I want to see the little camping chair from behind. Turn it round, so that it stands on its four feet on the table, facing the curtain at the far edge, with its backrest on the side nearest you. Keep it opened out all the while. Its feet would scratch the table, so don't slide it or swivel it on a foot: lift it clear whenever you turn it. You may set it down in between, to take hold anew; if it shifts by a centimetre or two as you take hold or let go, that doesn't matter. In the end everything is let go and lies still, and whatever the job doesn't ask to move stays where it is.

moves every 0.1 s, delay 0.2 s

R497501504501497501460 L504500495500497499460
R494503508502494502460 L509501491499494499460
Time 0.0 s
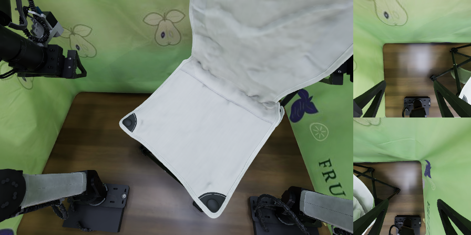C560 R594578318501587550600503493094 L420582331501590544600502492094

R488510514503489505473 L524501479500492497474
R483516520504484507493 L537499468502490497493
R479523523505480509500 L548496456504491495500
R477525526506477510500 L551496451506491493500
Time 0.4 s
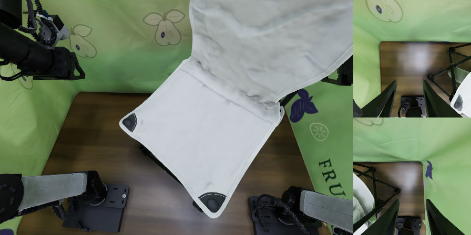C560 R593580319497587550600505497050 L426584328503590543600500493050

R476527526506476511500 L547499449505493491500
R476527527507476511500 L542503450504493490500
R476527525507476511500 L535503453503494489500
R476527524508477512500 L531504454503495488500
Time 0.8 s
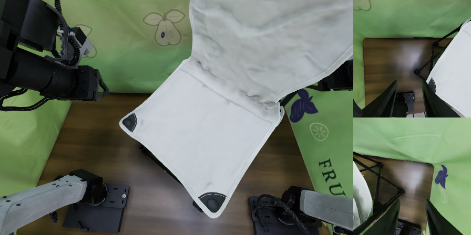C560 R587591325479585548598515515049 L448583312513587547599492488049

R476527522508477512500 L524502457502495487500
R475528521508477512500 L522501458502496486500
R474528518509476513500 L518501462502496485500
R472528515509476513500 L518502463502497485500
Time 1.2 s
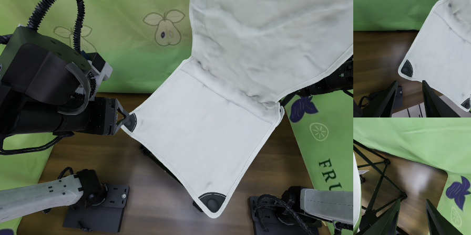C560 R581602331462581544591524534049 L463584295529584546595480477049

R470528509510476515500 L518502466503496482500
R469527505510476516500 L521501467503496478500
R467525499510476518500 L525505467504495472500
R466522496510476519500 L529507466503494466500
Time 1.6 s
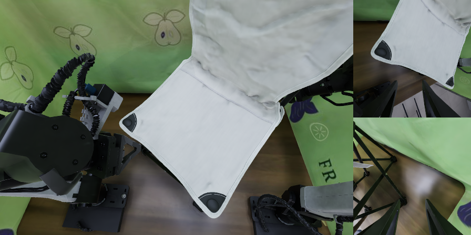C560 R576614334445575538579532552049 L472587277545580540588468465049

R465519490509477521500 L533519464504492462500
R464517486509478522500 L536526463503491457500
R465514482508479523500 L536537472504488458500
R465511481507481524500 L536541479505487459500
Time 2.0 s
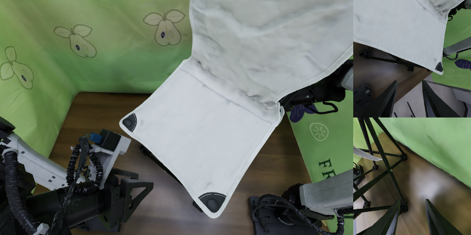C560 R568624333428563528561540568049 L481597261565566538575450457049

R466507481505483525500 L533541495505483464500
R467505479503484526500 L530540505504481468500
R469503480500487526500 L524533516501479472500
R472502481498489525500 L519529524499478475500
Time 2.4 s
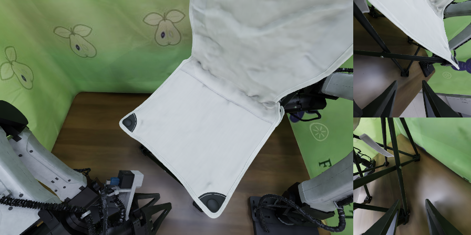C560 R560631330414549516540543581049 L490619254576543549564438455049

R476499486497492521500 L512522527499479480500
R480496490497495518500 L507516526500482483500
R486492496497497513500 L502509521502486489500
R490490499496499510500 L497506519504490493500
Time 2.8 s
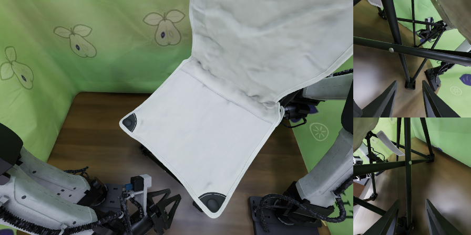C560 R553637325406533504521549585049 L494635261570533564564431465049

R494489500495501508500 L496499514504493495500
R495488499494501508500 L495496511505495496500
R495488498493502508500 L496494509505496497500
R495489498493502507500 L495494509506496498500
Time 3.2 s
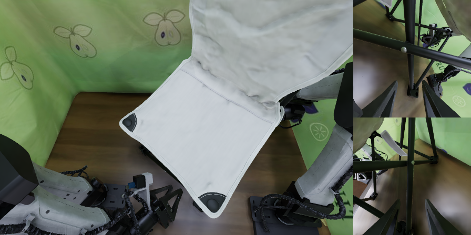C560 R551638325404530502516548586049 L495639264566530568563428471049

R495489498493502507500 L495495509506496499500
R495489498493502507500 L494495510507496499500
R496490497493501506500 L495496509506497500500
R497492497494501504500 L496497506504498500500
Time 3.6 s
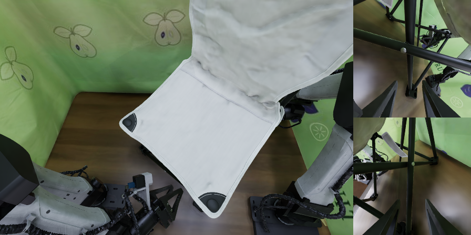C560 R550638325404528502516548586049 L495638265566529569561426472049

R498494497495500503500 L498498503503499501500
R499497497497500501500
R500499498
hold
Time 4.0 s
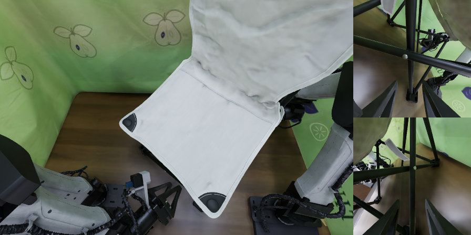C560 R550636325403523502515553584049 L494637266565525572561426471049

hold
hold
hold
hold
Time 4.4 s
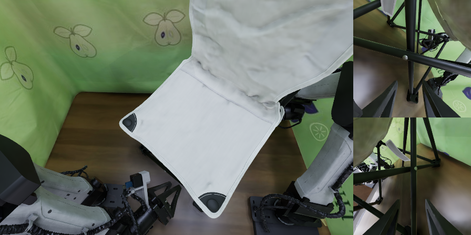C560 R550635324403523502514554583049 L494637267565525572562427470049

hold
L501500498
R497503502 L506499499498501499500
R495505505501501499500 L511498498498501498500
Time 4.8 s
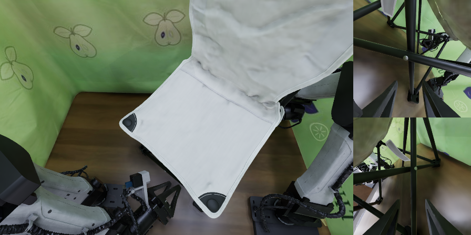C560 R550635324403523502514554583049 L494638267564525572562428470049

R488507507 L516499503497502497500
R482508507 L519501506496502497500
R479506505 L518504511497503498500
R480501506503503500500 L519504510497504498500
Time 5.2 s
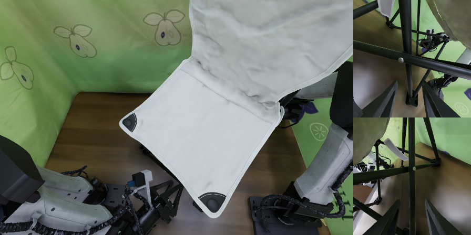C560 R547637325403524501514555583049 L496637269563525573563428470049

R485495508505503501500 L517504508497504498500
R488492509506503501500 L516502506497504497500
R492493508505502502500 L513502503497504497500
R494493505505502502500 L508503502497503497500
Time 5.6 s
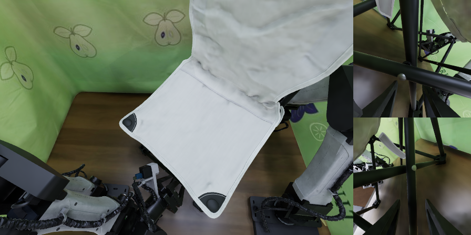C560 R541641323403526500515557581049 L499640274561526575565430471049

R497491505505502502495 L506501499497504497495
R498491504505501502495 L504500497496504497495
R498489505506501502490 L503499497496503497490
R498489505506501502490 L503500497497503497490
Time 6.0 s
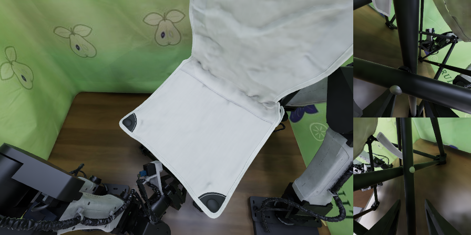C560 R540641324403526500515557580046 L501640276561526575565430470045

R498489505506501502490 L502500497497503497490
R498489504506501502490 L502499497497503497490
R499491503505501502490 L502500498497502498490
R499495502503500501490 L502499499498502498490
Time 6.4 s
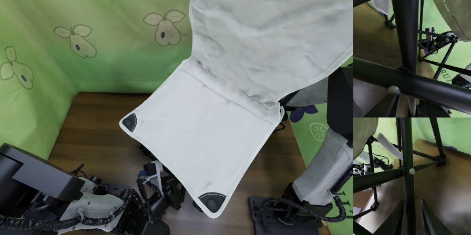C560 R539641324403525501516556581031 L501640276562526574565430470031

R500499501501500500490 L502499499498501498490
R500500500500500500490 L501498499499500499490
R500500500500500500491 L500500500500500500491
R500500500500500500493 L499501501501500501493
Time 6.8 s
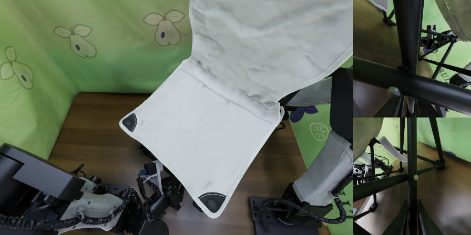C560 R539639325403524502515554583016 L502640275564526572563428471016

R500500500500500500493 L498501501501500501493
R500500500500500500495 L498501501501500501495
R500501500500500500505 L498501501501500501495
R500494497498500500500 L494501502503500507505
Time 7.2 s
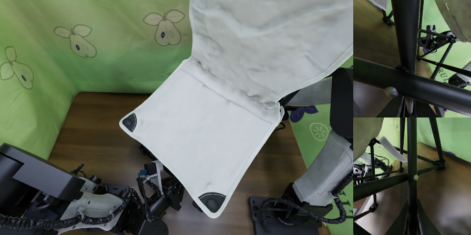C560 R539639325403524502515554583014 L502640275564526572562427471013

R500488495495500500500 L490501504505500512500
R500475496495500500500 L492489502505502513500
R500462499495501500500 L496478499506504514500
R511452502499508501500 L503469496505512512500
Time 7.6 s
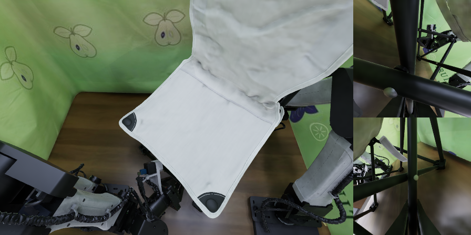C560 R539639324403525502515554583014 L501640275565528571563428471013

R520444506502515503500 L510464494504519510500
R526451506504521505500 L508475498504526510500
R529462507506525507500 L503489499504530511500
R521470508506524508500 L495504501504531512500
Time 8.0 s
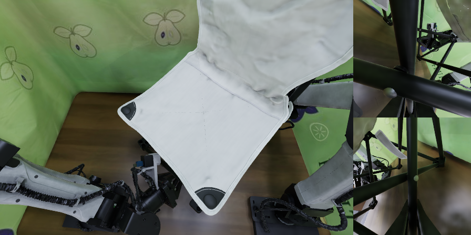C560 R542631322405531508525555579014 L501630276569531565561427470013

R516471510506522508500 L490510502504530513500
R510467513507519508500 L489508502504528511500
R507465514508518509500 L489506501505528509500
R505466514508517509500 L490501500505526506500
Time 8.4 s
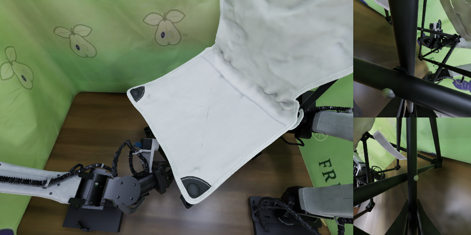C560 R548630318410533530544555571014 L498629281580536549556427462013

R502466514508516508500 L490498500506525504500
R500465517508515508500 L490493500507523501500
R499463518509515507500 L491488502509523498500
R499464520510516507500 L491485504511522497500
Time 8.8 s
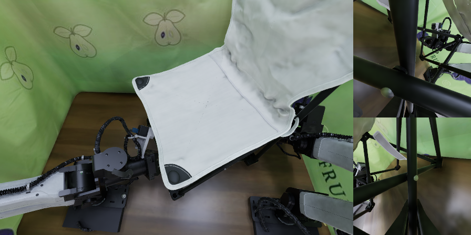C560 R548631315416533544555557561014 L492629287585539536552427456013

R500463522511518506500 L491480506514522495500
R501462525512521505500 L489479508516522495500
R503460528513524504500 L487476511519522495500
R502460529514528504500 L484474515520521495500
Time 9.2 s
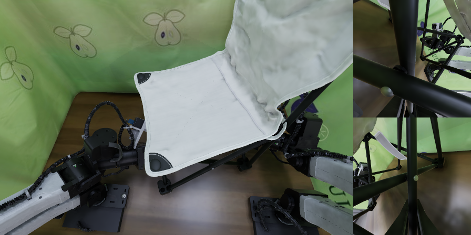C560 R544633312421535551560560553014 L486631291588540524547425453013

R502461530515531503500 L481471519520521494500
R502461530516532503500 L480471522520518494500
R501462529517531503500 L480471524520516495500
R501461527518529503500 L483472521518514496500
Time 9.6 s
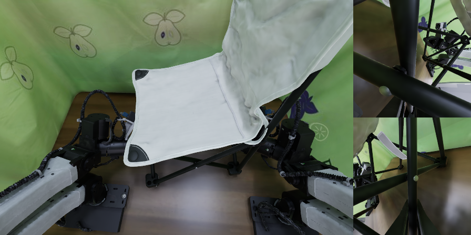C560 R538633309427537558566560545014 L477634297590541515543424450013

R502460526519528504500 L484470519517514495500
R502458525520529505500 L485469516516515494500
R502455525521530506500 L486468515515515492500
R502452525521532507500 L484467514514514491500
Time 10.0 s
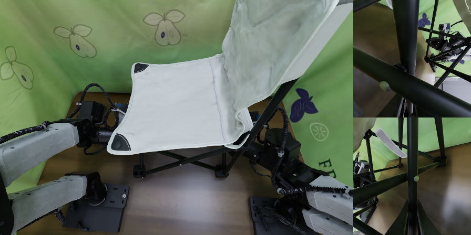C560 R532634306435539565572558537014 L469634303589545508541427445013

R502450525522533507500 L483467514514514490500
R497449522522535508500 L480468517514515490500
R493448520521536508500 L476471520513514491500
R482453514520533509500 L472481524513512492500
